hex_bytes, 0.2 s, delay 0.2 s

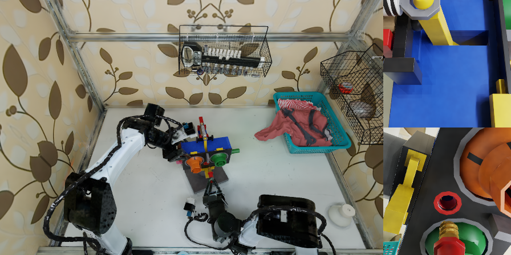R 64 757 359, -10 -2 99, -34 -94 -6, 15. L -31 691 458, 70 71 12, 16 0 -99, 65. Camera 893, -1 78 63, 100 2 0

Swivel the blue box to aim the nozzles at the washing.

8057F98207FB803805FFF800800800800800800545
